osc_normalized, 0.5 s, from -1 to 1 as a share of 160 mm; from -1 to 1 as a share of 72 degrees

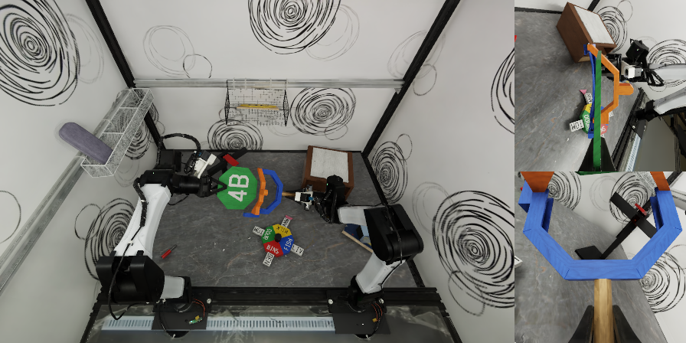R 359 -85 150, 28 95 -16, 79 -13 60, 16. L 295 165 292, 25 -87 -43, -60 -48 63, 4. Camera -137 52 894, 64 -1 -77, 0 -100 1

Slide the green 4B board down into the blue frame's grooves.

[0.005, 0.001, 0.000, -0.001, 0.002, -0.002, 1.00, -0.001, -0.002, 0.003, -0.002, -0.002, 0.000, 1.00]
